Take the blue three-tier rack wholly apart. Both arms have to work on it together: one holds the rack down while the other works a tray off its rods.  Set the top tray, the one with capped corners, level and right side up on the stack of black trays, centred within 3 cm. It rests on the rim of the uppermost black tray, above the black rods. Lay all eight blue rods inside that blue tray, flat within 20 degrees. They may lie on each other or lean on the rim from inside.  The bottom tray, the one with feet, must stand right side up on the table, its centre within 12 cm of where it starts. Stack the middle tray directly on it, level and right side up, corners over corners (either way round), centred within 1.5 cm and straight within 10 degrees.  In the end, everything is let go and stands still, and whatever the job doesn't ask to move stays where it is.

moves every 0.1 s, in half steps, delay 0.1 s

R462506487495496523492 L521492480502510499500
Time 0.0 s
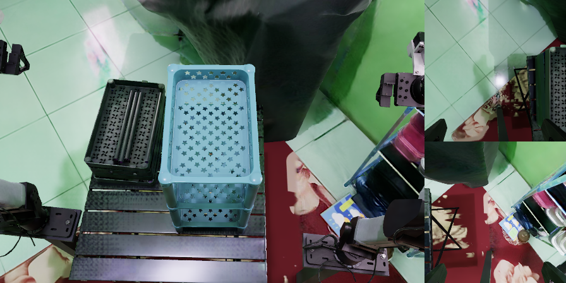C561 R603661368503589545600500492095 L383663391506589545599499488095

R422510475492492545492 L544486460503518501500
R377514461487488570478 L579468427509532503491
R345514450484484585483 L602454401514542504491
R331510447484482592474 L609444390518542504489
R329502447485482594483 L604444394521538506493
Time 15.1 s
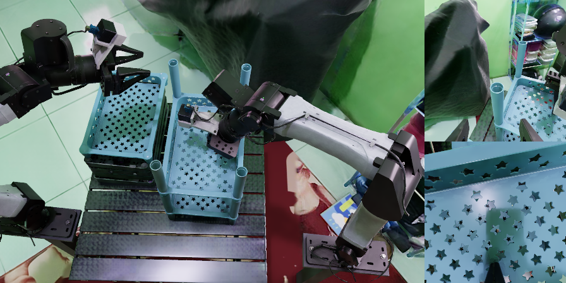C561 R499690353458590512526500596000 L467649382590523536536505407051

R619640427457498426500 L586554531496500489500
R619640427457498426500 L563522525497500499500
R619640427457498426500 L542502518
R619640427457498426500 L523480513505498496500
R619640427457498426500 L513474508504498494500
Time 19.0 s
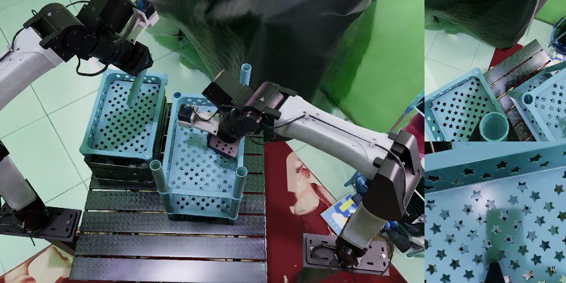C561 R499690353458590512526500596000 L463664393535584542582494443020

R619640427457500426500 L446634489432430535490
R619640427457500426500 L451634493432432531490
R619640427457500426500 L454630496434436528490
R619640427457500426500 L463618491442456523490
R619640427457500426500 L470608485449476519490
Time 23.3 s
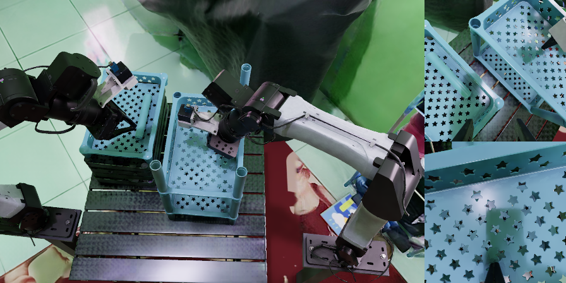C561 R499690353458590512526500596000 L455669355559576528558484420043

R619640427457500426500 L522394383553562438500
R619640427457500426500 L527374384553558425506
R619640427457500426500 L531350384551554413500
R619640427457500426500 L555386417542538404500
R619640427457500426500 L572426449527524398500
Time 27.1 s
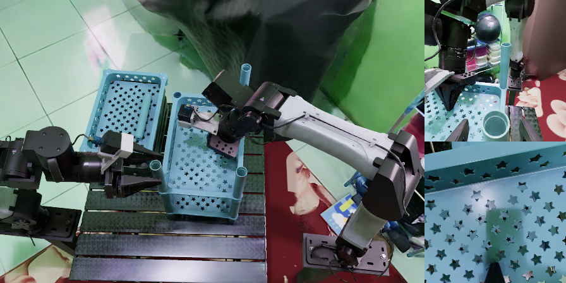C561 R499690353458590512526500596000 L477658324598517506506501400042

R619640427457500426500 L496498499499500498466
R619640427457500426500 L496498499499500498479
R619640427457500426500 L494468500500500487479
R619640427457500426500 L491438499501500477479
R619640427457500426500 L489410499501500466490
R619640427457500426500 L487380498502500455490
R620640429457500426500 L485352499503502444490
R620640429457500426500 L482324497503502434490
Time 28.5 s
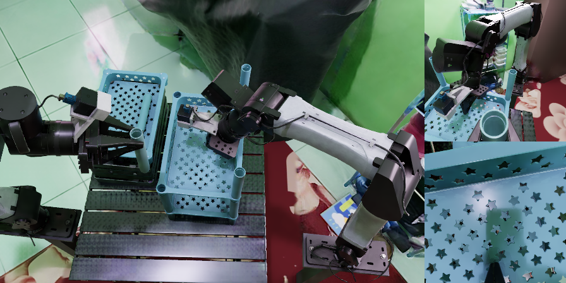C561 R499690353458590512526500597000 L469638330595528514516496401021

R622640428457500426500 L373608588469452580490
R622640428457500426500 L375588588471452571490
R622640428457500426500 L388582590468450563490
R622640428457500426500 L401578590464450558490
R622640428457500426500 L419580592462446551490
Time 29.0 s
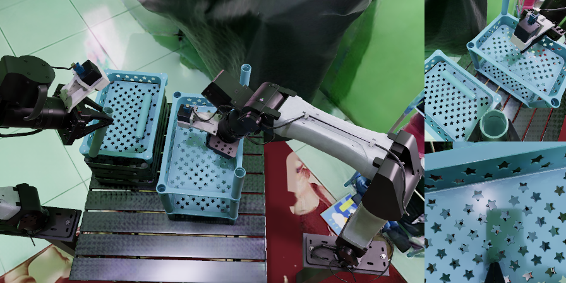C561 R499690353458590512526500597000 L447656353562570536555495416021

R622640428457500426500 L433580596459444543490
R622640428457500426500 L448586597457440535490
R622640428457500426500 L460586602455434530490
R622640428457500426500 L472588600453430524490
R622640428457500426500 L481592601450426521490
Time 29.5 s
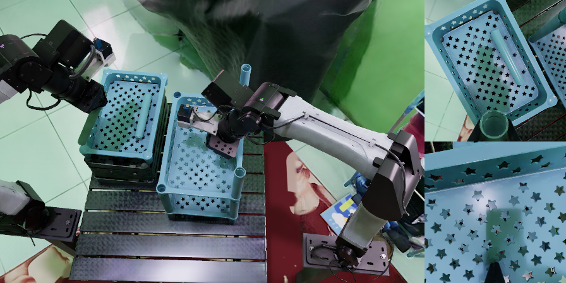C561 R499690353458590512526500597000 L436675375523593530585496448021

R622640428457500426500 L487594599452430520490
R622640428457500426500 L490592596452434520490
R622640428457500426500 L497586566458456514490
R622640428457500426500 L497580537463476508490
R622640428457500426500 L493558504472490505490
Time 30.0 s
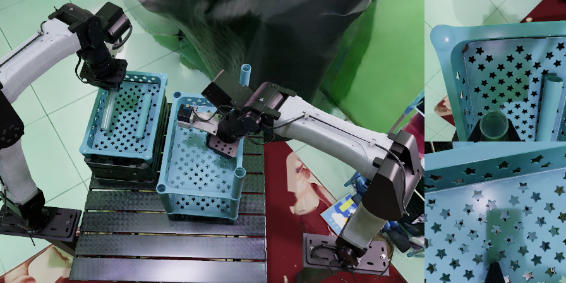C561 R499690353458590512526500597000 L435696398501600508599500486021

R622640428457500426500 L494534494480496502490
R622640428457500426500 L495514491486498503490
R622640428457500426500 L495506491490498501490
R622640428457500426500 L495504491490498501490
R622640428457500426500 L495502491492498501490
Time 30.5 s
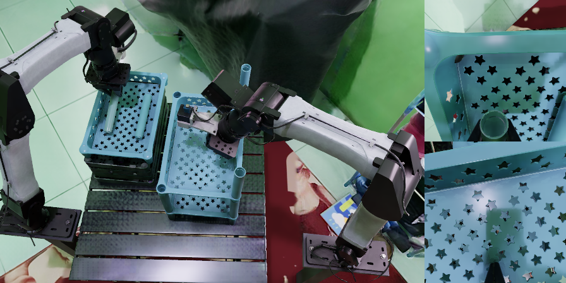C561 R499690353458590512526500597000 L435702398500600500599500488021

R622640428457500426500 L495502491492498503490
R622640428457500426500 L493502492492498503490
R622640428457500426500 L494502494492500503490
R622640428457500426500 L496502493494500502490
R622640428457500426500 L496500495
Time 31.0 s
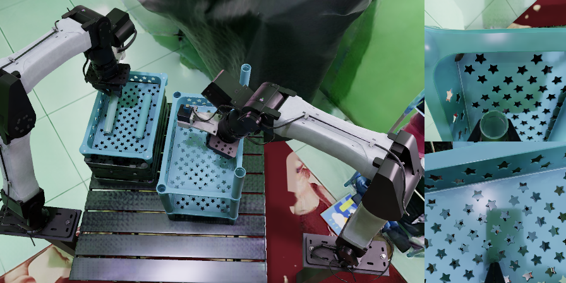C561 R499690353458590512526500597000 L435703398499600498599501489021

R622640428457500426500 L499498496
R622640428457500426500
R622640428457500426500
R622640428457500426500
R622640428457500426500
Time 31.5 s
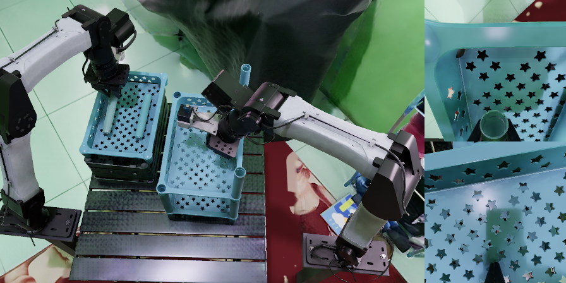C561 R499690353458590512526500597000 L434703397499600497599501489021

R622640428457500426500 L501500502500500500514
R622640428457500426500 L501500502500500500510
R622640428457500426500 L504470505510510499508
R622640428457500426500 L503442508520520496500
R622640428457500426500 L527406480536536482500
R622640428457500426500 L547378451551548468500
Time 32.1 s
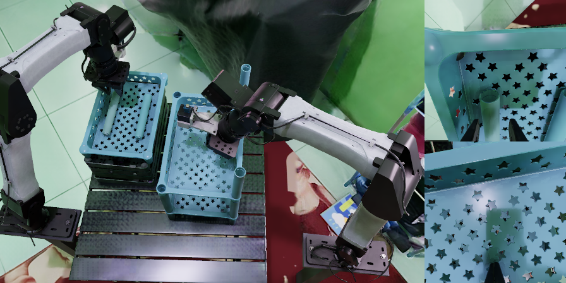C561 R499690353458590512526500597000 L435700398500600499599500485031

R622640428457500426500 L567368404561558455505
R622640428457500426500 L579376377560562446505
R622640428457500426500 L582398367556562446507
R622640428457500426500 L586410371554562446500
R622640428457500426500 L587412374554560446506
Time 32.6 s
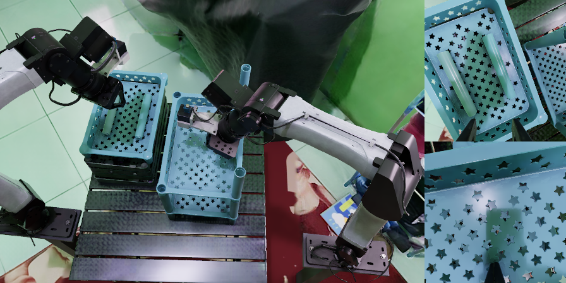C561 R499690353458590512526500597000 L445678374530592525584486448037

R622640428457500426500 L587406374555558444500
R622640428457500426500 L587396374556558441506
R622640428457500426500 L588390376558556439500
R622640428457500426500 L591384373556554435506
R622640428457500426500 L594378370555554429500
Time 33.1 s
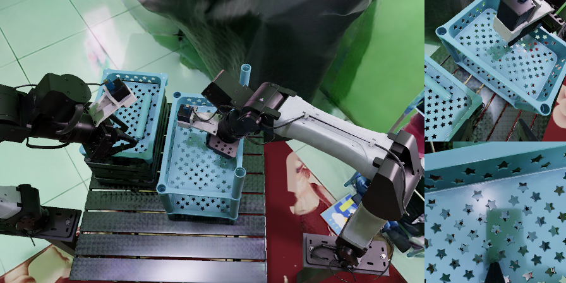C561 R499690353458590512526500597000 L460663342568569524546486412046

R622640428457500426500 L605380383546548424505
R622640428457500426500 L615380397539542420500
R622640428457500426500 L636396434528528419500
R622640428457500426500 L653410458519518418500
R622640428457500426500 L664452488512508429500
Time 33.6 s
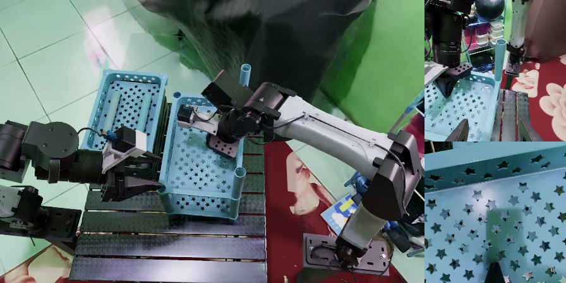C561 R499690353458590512526500597000 L481652319592537509510498401051

R622640428457500426500 L667480502509504438500
R622640428457500426500 L644492514505502456500
R622640428457500426500 L621494515503500470500
R622640428457500426500 L585476510503500476500
R622640428457500426500 L567450505501500477500
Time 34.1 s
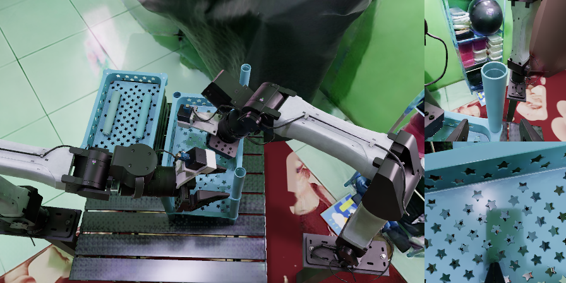C561 R499690353458590512526500597000 L510666320596528510510502400051

R622640428457500426500 L539436502500502475500
R622640428457500426500 L519438500501502477500
R622640428457500426500 L506448500501502478500
R622640428457500426500 L506452498502502480500
R622640428457500426500 L506452498502502480500
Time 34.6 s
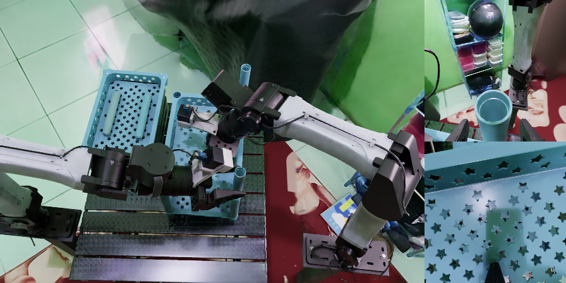C561 R499690353458590512526500597000 L516665321596525510510502400051

R622640428457500426500 L504454499500502481500
R622640428457500426500 L504458499501500483500
R622640428457500426500 L502464499499500485500
R622640428457500426500 L500472500501500489500
R622640428457500426500 L498482501500500494500
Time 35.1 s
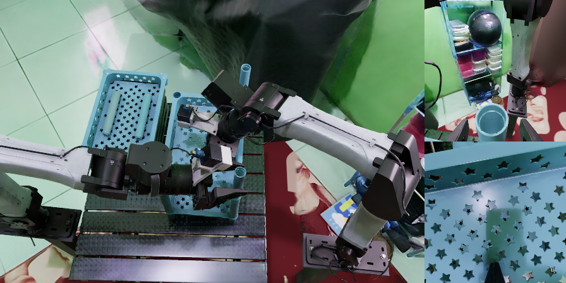C561 R499690353458590512526500597000 L517661320598519509509501400051

R622640428457500426500 L498488501
R622640428457500426500 L496494501
R622640428457500426500 L496494501
R622640428457500426500 L496496501
R622640428457500426500 L496496501
R622640428457500426500
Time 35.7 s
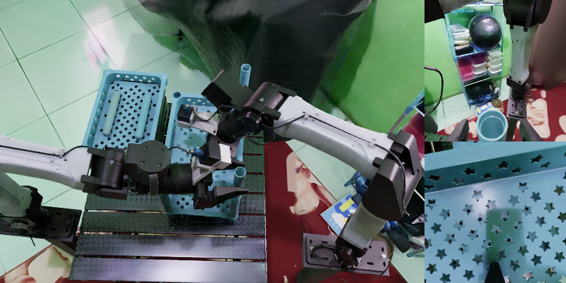C561 R499690353458590512526500597000 L517659320598517509509501400051

R622640428457500426500
R622640428457500426500
R622640428457500426500 L500504500
R622640428457500426500 L500504500
R622640428457500426500 L500504500
R622640428457500426500 L500504500
R622640428457500426500 L500504500
R622640428457500426500 L500504500
R622640428457500426500
R622640428457500426500
R622640428457500426500
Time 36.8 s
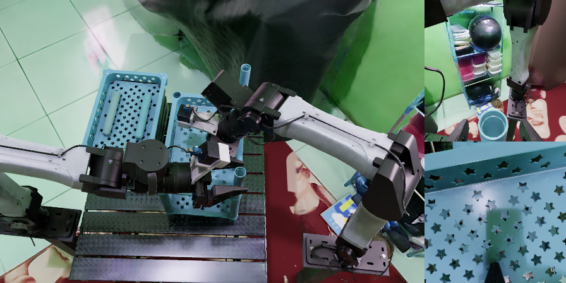C561 R499690353458590512526500597000 L517659320598517509509501400051

R622640428457500426500
R622640428457500426500
R622640428457500426500 L496500501500500500460
R622640428457500426500 L492500503500500500460
R622640428457500426500 L492500503500500500466
R622640428457500426500 L492500503500500500479
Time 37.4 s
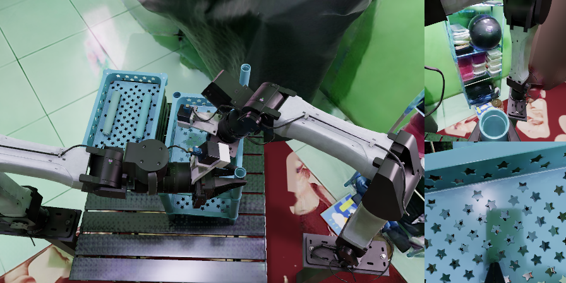C561 R499690353458590512526500597000 L517659320598517509509501400021

R622640428457500426500 L489466504500500487479
R622640428457500426500 L484430503500498475479
R622640428457500426500 L482396502499498465490
R623640428457500426500 L478364503499498452490
R623640428457500426500 L475332502499498441490
R623640428457500426500 L471298501498498429490
R623640428457500426500 L469332502499498479490
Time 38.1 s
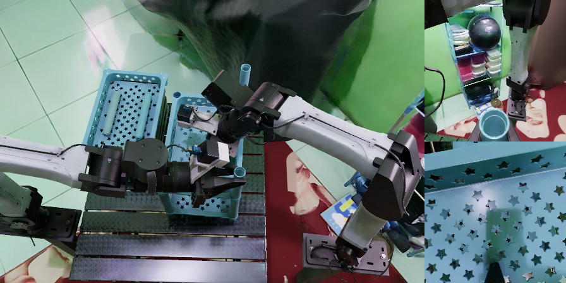C561 R499690353458590512526500597000 L517658321598517508508501400021

R622640428457500426500 L467368502501498529490
R622640428457500426500 L420422499500496557490
R622640428457500426500 L379524496499496580490
R622640428457500426500 L344612495496494590490
R622640428457500426500 L327612494494492584490
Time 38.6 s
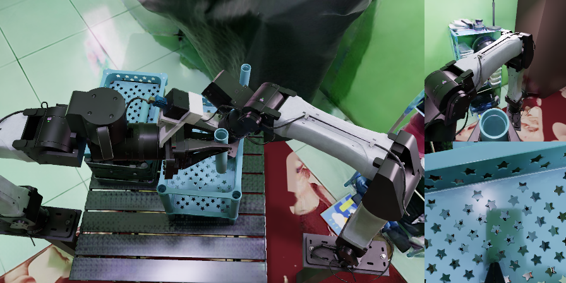C561 R499690353458590512526500597000 L504626321598520509509501400021

R622640428457500426500 L328586508489484569490
R622640428457500426500 L334562527485476558490
R622640428457500426500 L359572559482462552490
R622640428457500426500 L381590579480454553490
R622640428457500426500 L402612606478444556490
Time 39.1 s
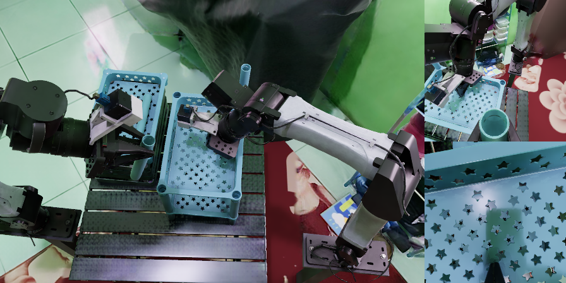C561 R499690353458590512526500597000 L474635324584552514518497402021

R622640428457500426500 L412616616478440556490
R622640428457500426500 L421618617475438552490
R622640428457500426500 L426622615470440550490
R622640428457500426500 L441632614464438550490
R622640428457500426500 L452638615459438547490
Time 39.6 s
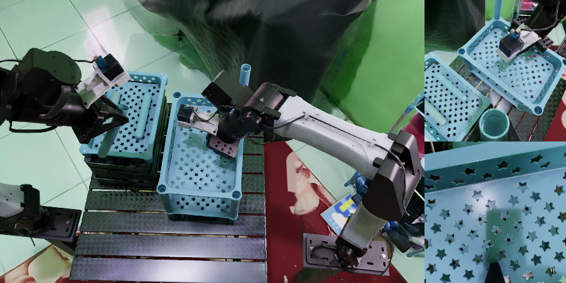C561 R499690353458590512526500597000 L457650350557574535557494418021

R622640428457500426500 L462642614453436543490
R622640428457500426500 L466642613448434540490
R622640428457500426500 L471642609443430538490
R622640428457500426500 L478638606440428535490
R622640428457500426500 L486628606442430530490
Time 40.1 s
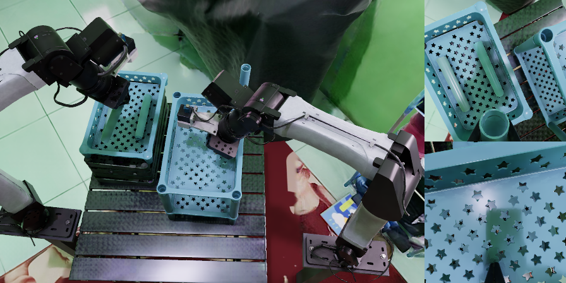C561 R499690353458590512526500597000 L450674376521594528589494454021

R622640428457500426500 L488624605444432527490
R622640428457500426500 L492618572451454523490
R622640428457500426500 L494614540457472516490
R622640428457500426500 L490590501465488516490
R622640428457500426500 L488564489475494513490
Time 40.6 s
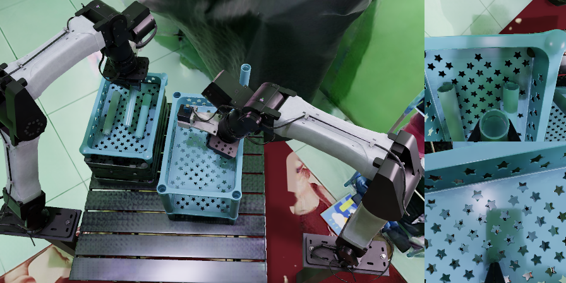C561 R499690353458590512526500597000 L450696398504600506599497487021

R622640428457500426500 L491540484482496510490
R622640428457500426500 L487530485487496511490
R622640428457500426500 L487528485487498511490
R622640428457500426500 L487530485487498511490
R622640428457500426500 L487528485487498511490
R622640428457500426500 L487528485487498513490
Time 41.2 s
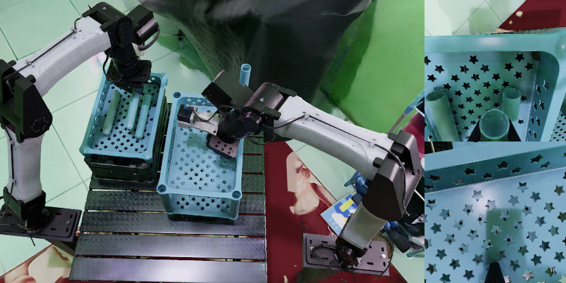C561 R499690353458590512526500597000 L450699398504600502599496488021

R622640428457500426500 L487526485489498512490
R622640428457500426500 L490518489492498509490
R622640428457500426500 L493508492495498504490
R622640428457500426500 L496504493
R622640428457500426500 L496504495
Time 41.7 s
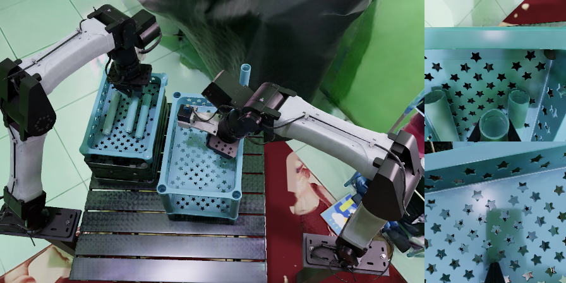C561 R499690353458590512526500597000 L449701397500600497599499489021

R622640428457500426500 L497504497
R622640428457500426500 L499504496
R622640428457500426500
R622640428457500426500
R622640428457500426500
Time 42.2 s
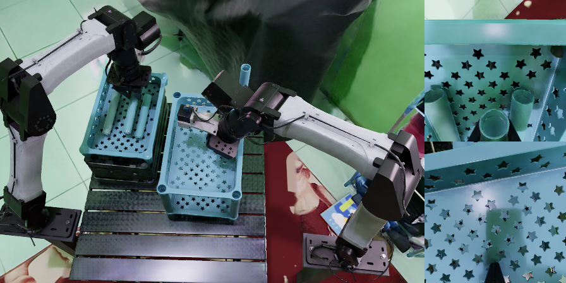C561 R499690353458590512526500597000 L448702396499600496599500489021

R622640428457500426500
R622640428457500426500
R622640428457500426500
R622640428457500426500
R622640428457500426500
R622640428457500426500
R622640428457500426500
R622640428457500426500
R622640428457500426500
R622640428457500426500 L501498502502500499514
R622640428457500426500 L501498502502500499510
R622640428457500426500 L502470506510510499508
R622640428457500426500 L501442510520520498500
R622640428457500426500 L523404518538538481500
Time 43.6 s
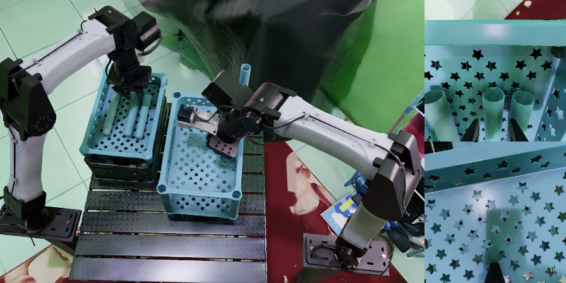C561 R499690353458590512526500597000 L449702396499600496599500488031

R622640428457500426500 L545368521554554465500
R622640428457500426500 L564358517561568448504
R622640428457500426500 L576368513562574439500
R622640428457500426500 L575394503556576441506
R622640428457500426500 L578408501555578442500
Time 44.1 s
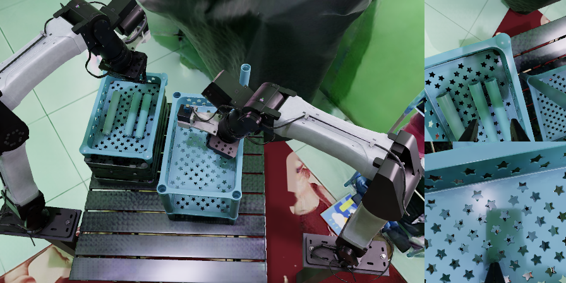C561 R499690353458590512526500597000 L455682396525595521589486457034

R622640428457500426500 L578406500556578439506
R622640428457500426500 L578394495559578436500
R622640428457500426500 L574384494560578434505
R622640428457500426500 L571378493561578431500
R622640428457500426500 L568378490563576431505
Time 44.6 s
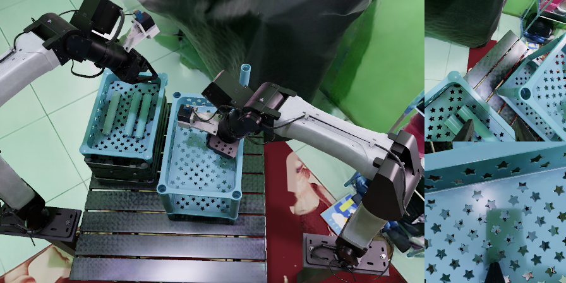C561 R499690353458590512526500597000 L465671393563574523556477421042

R622640428457500426500 L563380486563576431500
R622640428457500426500 L565382485562572433506
R622640428457500426500 L565382485560568434500
R622640428457500426500 L579400484552560441500
R622640428457500426500 L592424486543552446500
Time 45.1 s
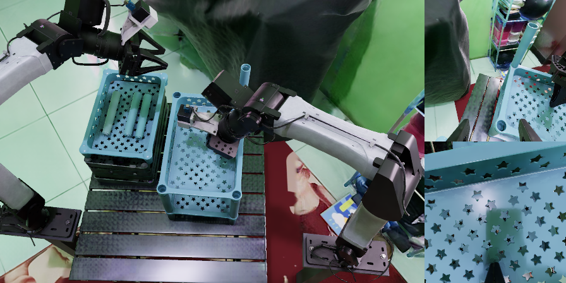C561 R499690353458590512526500597000 L476656391591542509515488402050

R622640428457500426500 L621462485529544455500
R622640428457500426500 L644482476519540462500
R622640428457500426500 L656498469511536469500
R622640428457500426500 L657502471508530472500
R622640428457500426500 L637492480509518476500
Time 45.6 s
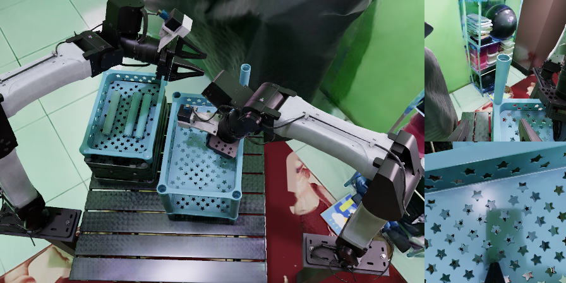C561 R499690353458590512526500597000 L500658387596524488488495401050

R622640428457500426500 L615488483509510482500
R622640428457500426500 L585476489510504486500
R622640428457500426500 L565470493510502486500
R622640428457500426500 L539472502511502488500
R622640428457500426500 L523476507509500489500
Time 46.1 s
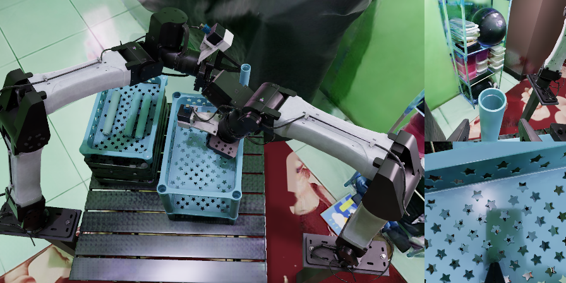C561 R499690353458590512526500597000 L519661381596520479480495402050

R622640428457500426500 L514480510509500489500
R622640428457500426500 L511480509508500491500
R622640428457500426500 L512480511508500491500
R622640428457500426500 L511482509508500491500
R622640428457500426500 L509484508508500491500
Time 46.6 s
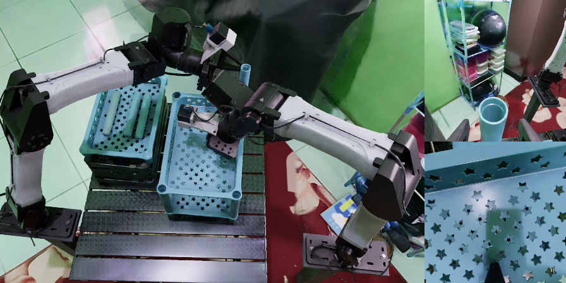C561 R499690353458590512526500597000 L521660382596519479480496402050

R622640428457500426500 L506488504506500494500
R622640428457500426500 L503492503
R622640428457500426500 L503494501
R622640428457500426500
R622640428457500426500
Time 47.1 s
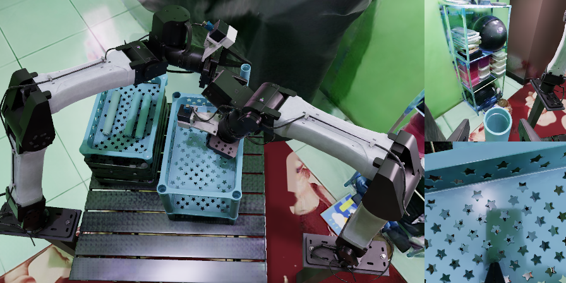C561 R499690353458590512526500597000 L522659382597517480480500402050

R622640428457500426500
R622640428457500426500
R622640428457500426500
R622640428457500426500 L497502499498500501460
R622640428457500426500 L495502497498500501460
R622640428457500426500 L495502497498500501467
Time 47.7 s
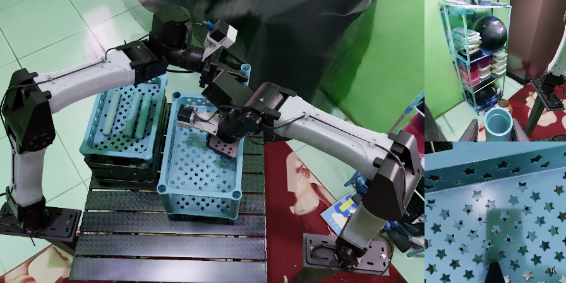C561 R499690353458590512526500597000 L522658383597516480480500402027

R622640428457500426500 L497502497500500500480
R622640428457500426500 L493476492506500494480
R622640428455500427500 L490448489512502485480
R622640428455500427500 L487422487516502478490
R622640428455500427500 L484396484522502472490
R622640428457500426500 L481370481528504463490
R621640426455500427500 L478344478534504455490
R621640426455500427500 L472362486507500489490
R621640426455500427500 L468378492478496524490
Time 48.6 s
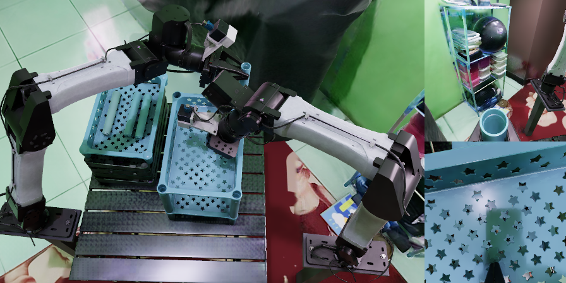C561 R499690353458590512526499597000 L522658383597517480480500402020

R621640426455500427500 L421366503488490521490
R622640428457500426500 L376420514497482522490
R622640428457500426500 L338536533488472540490
R622640428457500426500 L325562539488468546490
R587596446468500447500 L322562527487462551490
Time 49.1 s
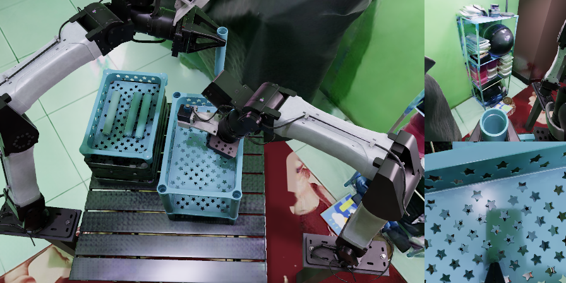C561 R499690353458590512526500597000 L505637387597523491490499400021

R553552463479498469500 L320558517489456554490
R521510480490498489500 L325574507485448562490
R489478497500496506500 L331590505481442570490
R503456489489514518500 L339604505474438574490
R518436479478530528500 L344610505470434575490
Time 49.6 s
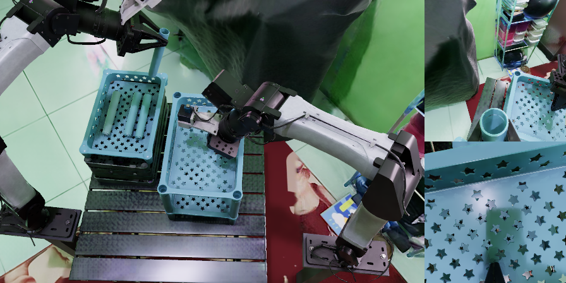C561 R499690353458590512526500596000 L473646394583553518524495403021

R549400469468550544500 L356610503466428570490
R575374460461562559500 L365604498464424563490
R597398457453568562500 L380598493461420553490
R601436454446566560500 L394592491459418547490
R599480455440562556500 L415592486456416540490
